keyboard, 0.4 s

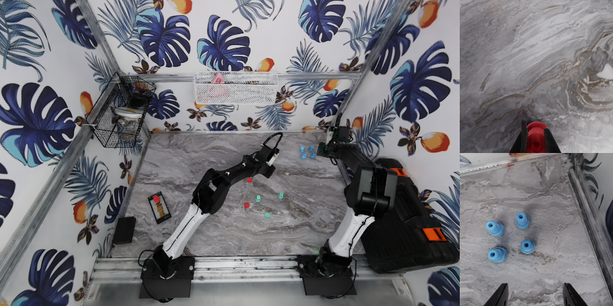R 478 761 621, 15 78 61, 97 0 -23, 47. L 198 848 572, 43 78 44, 72 -1 -69, 16. Camera 884, 0 78 63, 100 1 0

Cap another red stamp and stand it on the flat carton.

L> a46 r23 s29 q1 x16
